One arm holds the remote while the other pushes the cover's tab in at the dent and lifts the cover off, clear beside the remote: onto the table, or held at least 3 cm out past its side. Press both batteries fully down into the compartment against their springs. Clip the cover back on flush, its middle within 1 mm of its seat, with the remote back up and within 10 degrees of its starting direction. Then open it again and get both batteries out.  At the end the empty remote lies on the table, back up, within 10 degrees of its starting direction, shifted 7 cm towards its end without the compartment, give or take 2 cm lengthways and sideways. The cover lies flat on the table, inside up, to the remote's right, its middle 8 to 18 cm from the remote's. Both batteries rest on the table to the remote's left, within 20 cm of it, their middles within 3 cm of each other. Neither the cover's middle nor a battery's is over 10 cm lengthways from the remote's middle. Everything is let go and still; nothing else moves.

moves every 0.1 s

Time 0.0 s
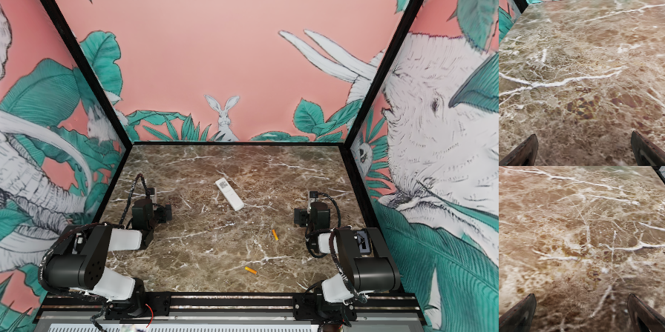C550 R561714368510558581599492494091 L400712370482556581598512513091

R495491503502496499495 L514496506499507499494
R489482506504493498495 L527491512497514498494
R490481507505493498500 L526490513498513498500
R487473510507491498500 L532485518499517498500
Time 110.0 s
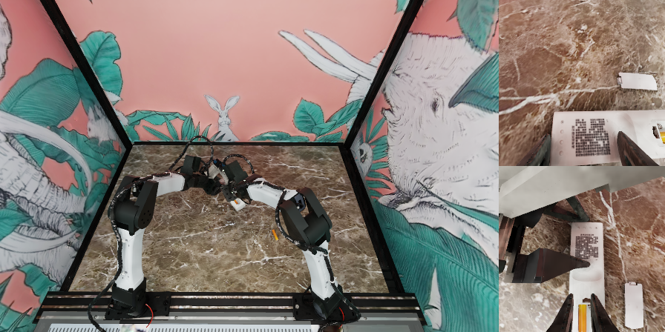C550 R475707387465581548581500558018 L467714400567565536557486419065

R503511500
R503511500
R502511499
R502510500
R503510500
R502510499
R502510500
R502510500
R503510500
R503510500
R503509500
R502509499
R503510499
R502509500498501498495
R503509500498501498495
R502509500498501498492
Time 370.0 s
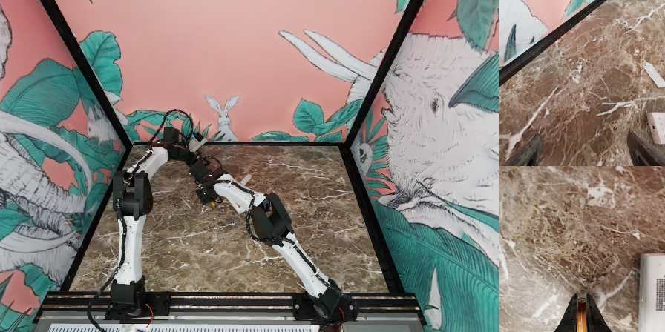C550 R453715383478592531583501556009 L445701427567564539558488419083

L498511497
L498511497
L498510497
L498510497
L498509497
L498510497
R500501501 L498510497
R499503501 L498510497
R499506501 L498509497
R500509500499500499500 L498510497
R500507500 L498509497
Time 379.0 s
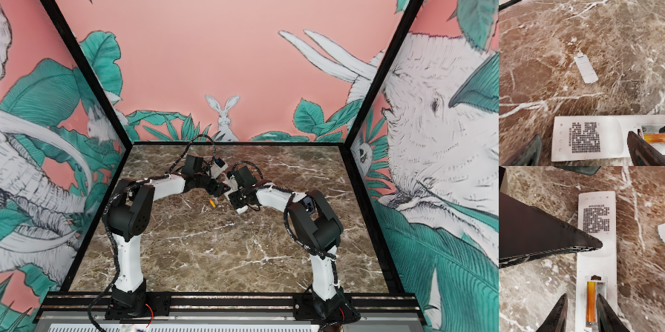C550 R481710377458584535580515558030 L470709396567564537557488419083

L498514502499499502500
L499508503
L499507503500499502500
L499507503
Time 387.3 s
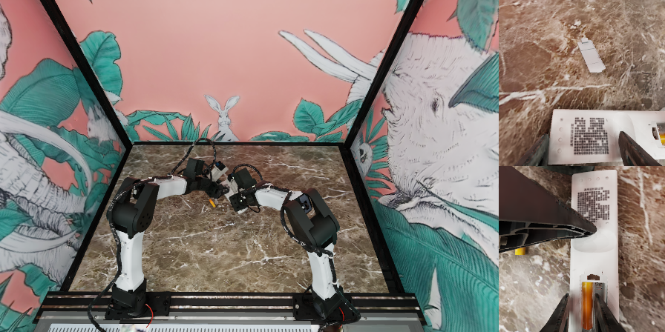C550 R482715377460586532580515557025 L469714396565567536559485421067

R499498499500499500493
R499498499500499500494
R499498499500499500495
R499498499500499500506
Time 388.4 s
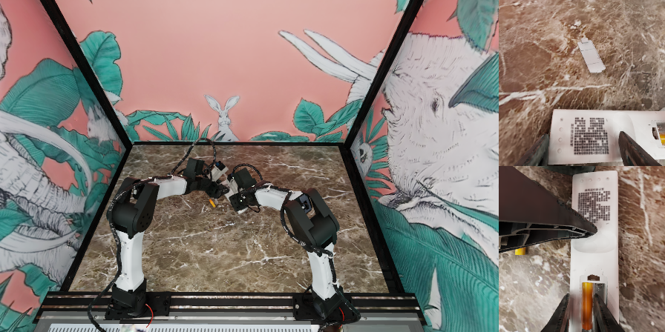C550 R482715377460586532580515558024 L469714396565567536559485421067

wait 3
R499488502502500502500
R497477504505500504500
R497474504508500501500
R496470504511500498500
R497470505513500494500
R497471505514501492500
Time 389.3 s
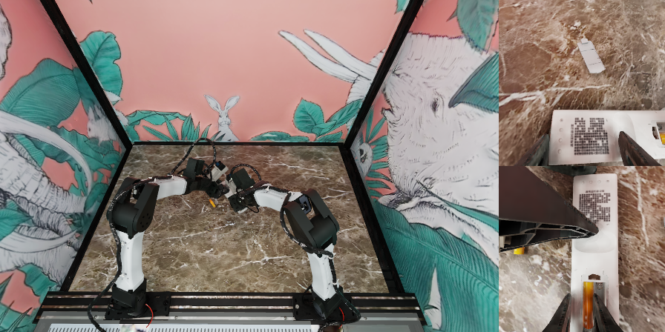C550 R482715377465587535580509559022 L469714396566566536559485421067

R497472505512501495500
R497472505510501498500
R497476505508500501500
R497479504506500501500
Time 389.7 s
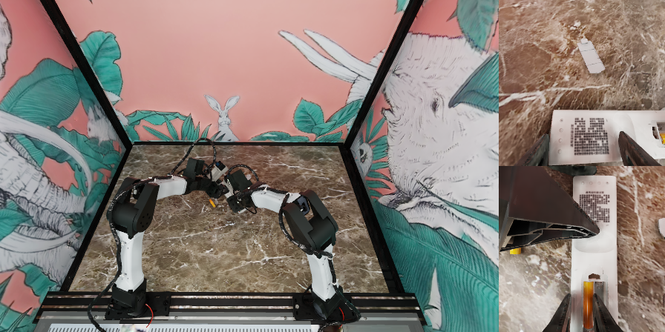C550 R482714377469587538581503559022 L469714396566566536559485421067

R497482503506500501500
R497485503505500501500
R497488503504500501500
R497487503504500501500
R497487503504500501500
R497487503504500501500
R497487503504500501500
R497487503504500501500
R498487503505500500500
R498487503505500500500
R497487503504500501500
R497487503504500501500
R497488503504500501500
R497488503504500501500
R497488503504500501500
R497488503504500501500
R497488503504500501500
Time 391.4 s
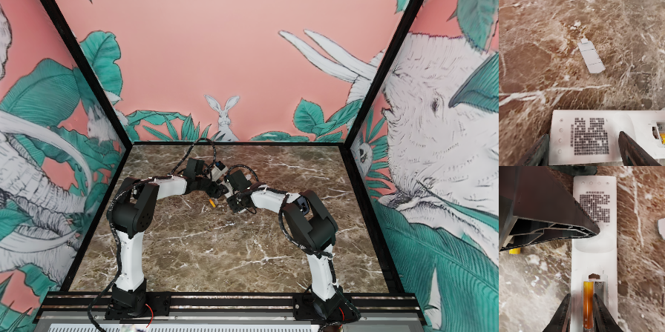C550 R482714377470587539580501559022 L469714396566566536559485421067

R497488503504500502500
R497488503503500502500
R497488502503500502500
R497488502503500502500
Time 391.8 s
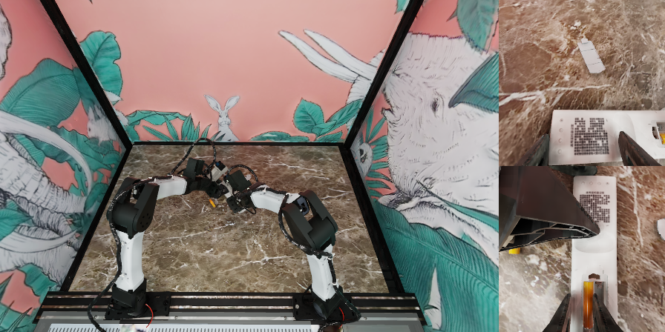C550 R482714377470587539580500560022 L469714396566566536559485421067

R498491502502500502514
R499494502501500501507
R500499502
R501505500
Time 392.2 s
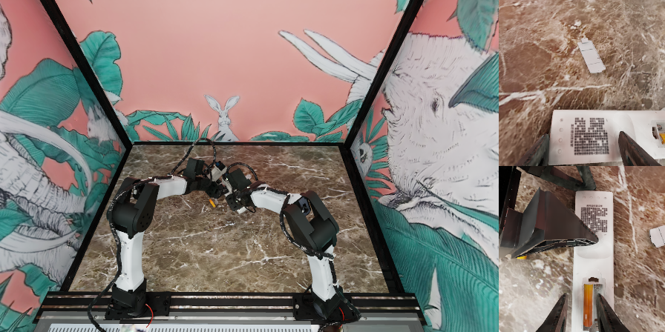C550 R481711378469585541580500560030 L469714396565566536559485421067

R504509497494501504500
R504510497490501508500
R505511497488502510500
R505512497487502511500
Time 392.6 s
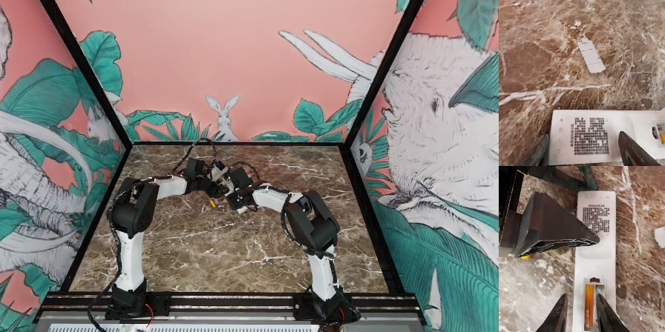C550 R481711378464585538580507560030 L469714396565566536559485421067

R504513496489502508500
R501514494491501506500
R501514494493501503500
R502515495494501502500
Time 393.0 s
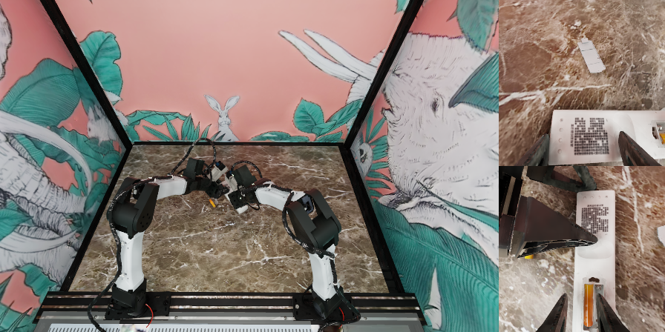C550 R481711378459585534579514560030 L469714396565566536559485421067

R503515495494502501500
R503515496495502501500
R503515496495502501500
R504515496495502501500
R504515496495502500500
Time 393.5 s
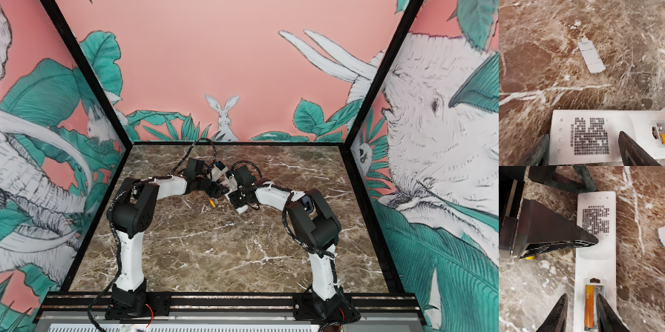C550 R481711378459584535579514559030 L469714396565566536559485421067

R504515495495502500500
R504516495494502500500
R505516496495502500500
R505516496495502500500
R505516496495502500500
R505516496495502500500
R504516496495501500500
R503517494495501500500
R503516494495501499500
R504517495495501499500
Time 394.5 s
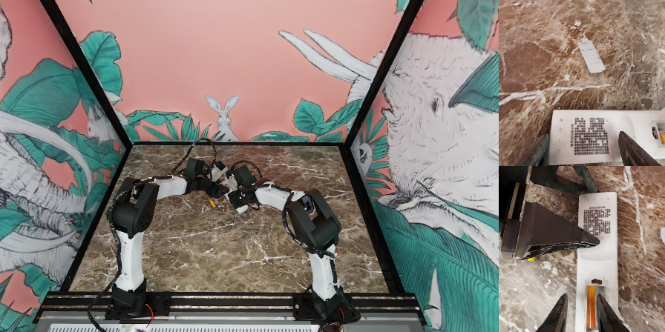C550 R480711378458584534579516559030 L469714396565566536559485421067

R504516495495500499500
R504516495495500499500
R504516495496500498500
R504516495496500498500
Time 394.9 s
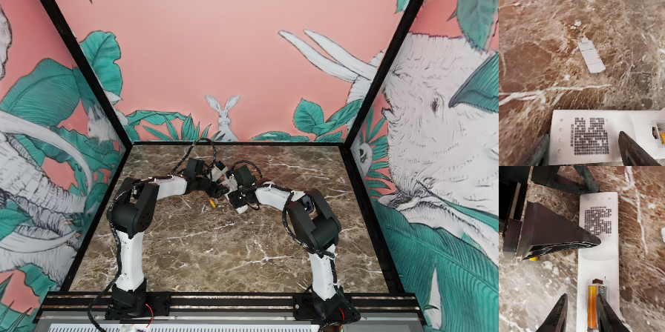C550 R480711378457584534579516559030 L469714396565566536559485421067

R504516496496501498500
R504516495496501498500
R504517495496501498500
R504516496496500498500
R505516496496500498500
R505516496496500498500
R504516495496500498500
R504517495496500498500
R504516495496500498500
R505516496496500498500
R506517497496500498500
R506517497496500498500
R506517496496500498500
R505519496495500498500
R505521495495500497500
R505519495495500498500
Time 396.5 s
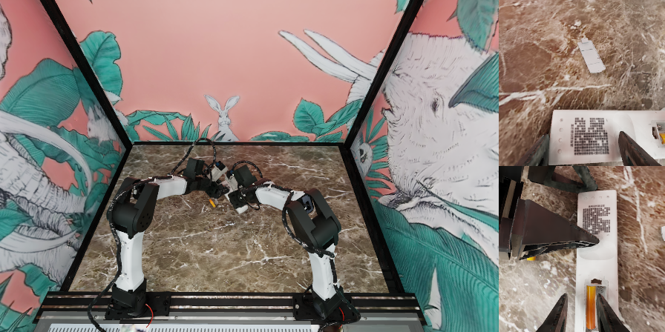C550 R480712378458584533579517558030 L469714396565566536559485421067

R505514496496500498500
R504512496497500499500
R505512496497500498500
R505512496497500498500
R505512496497500498500
R505512496497500498500
R504512496497500498500
R505512496497500498500
R504511497497500499500
R504511497497500499500
R503510497497500499500
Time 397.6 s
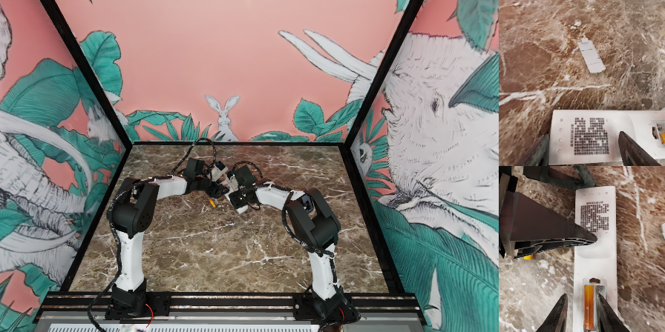C550 R481712378458585533580517558030 L469714396565566536559485421067

R502510496
R502510496
R502510496
R502510496
R502510496
R502510496
R502509496
R502506498
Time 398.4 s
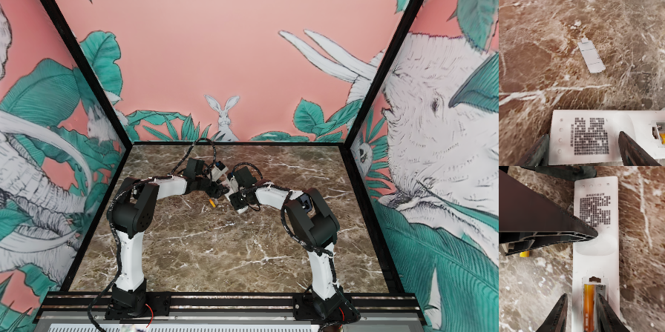C550 R481714377459586531580517558030 L469714396565566536559485421067

R501502499
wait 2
R501502499
R501504499499500499500
R501503499
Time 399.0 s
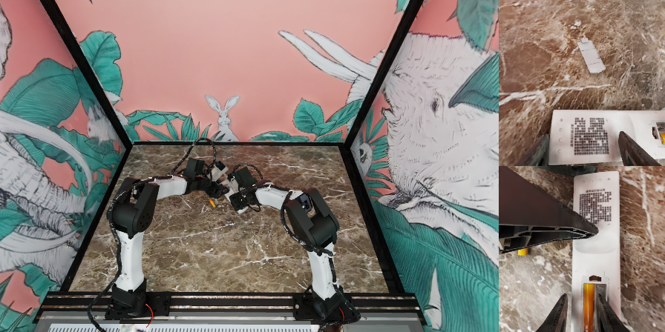C550 R481715377459586531580518558030 L469714396565566536559485421067

R500500500
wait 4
R500499501501500500495
R499498502501500501495
R499498501501499501492
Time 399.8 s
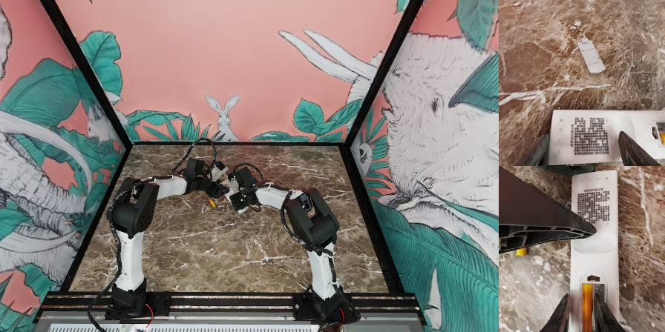C550 R482715377459586531580518558025 L469714396565566536559485421067

R499498501501499501493
R498498500501499501494
R498498500501499501495
R498498500501499501495
R498498500501499501506
R498498500
R498498500
R498498501
R498498501
R498498501
R498498501
R498498501
R498490502503500501500
R498482504506500500500
R498479504509500497500
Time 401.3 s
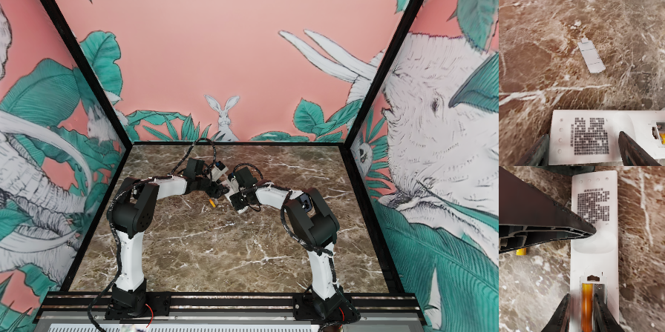C550 R482715377459586531580517558024 L469714396565566536559485421067

R498476505512500494500
R498476505514501491500
R499476505514502490500
R499476505515501489500
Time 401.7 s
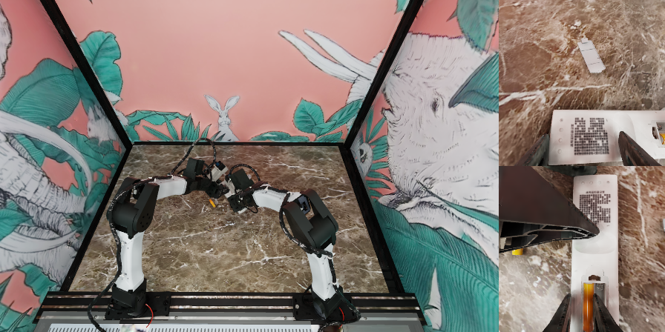C550 R481715377467587537580506559022 L469714396565566536559485421067

R499476505515501489500
R499478505512501492500
R499479505509501495500
R500482505506501497500
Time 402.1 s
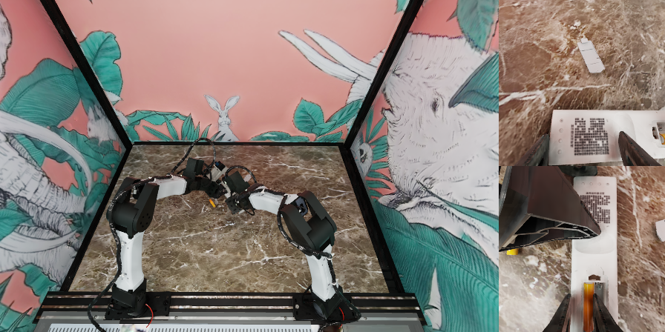C550 R481715377473587542580496559022 L469714396566566536559484421067

R499485504505500498500
R499488503504500498500
R500491503504501497500
R500494503503501497500
R500495503503501497500
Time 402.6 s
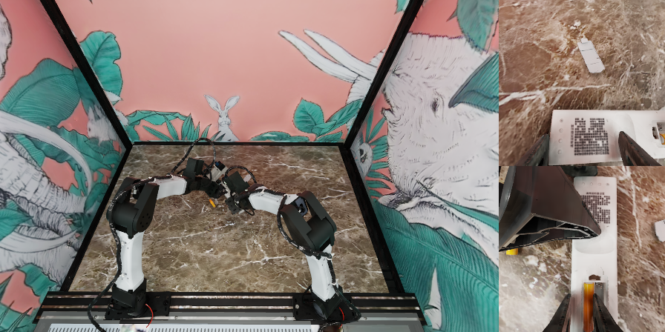C550 R481714377473587542580496560022 L469714396566566536559484421067

R500495503502501497500
R500495503502501497500
R500495503503501497500
R500495503503501497500
R500495503503501497500
R500495503502501497500
R500495503502501497500
R500495503503501497500
R500495503503501497500
R500495503503501497500
R500495503502501497500
R500495503502501498500
R500495503503501498500
R499486503505500499500
R497477504507500500500
R497474504509500498500
R497472504511500496500
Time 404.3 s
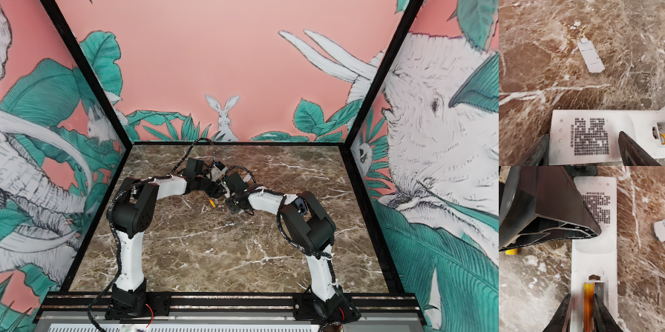C550 R481714377475587543580493560022 L469714396566566536559484421067

R497472504512500495500
R497472504512500495500
R497475504510500496500
R497478503508501498500
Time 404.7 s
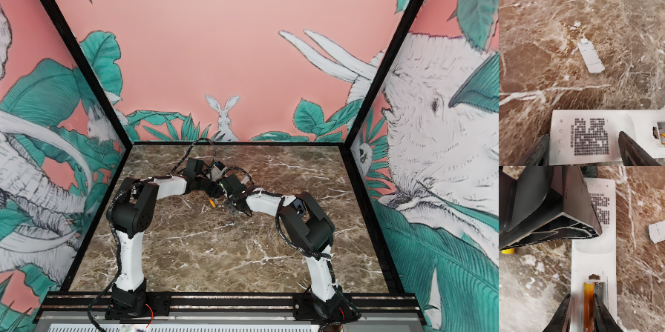C550 R481714377479586547579487560022 L469714396566566536559484421067

R497482503506501498500
R497486503505501498500
R497489502505501498500
R498491502504501498500
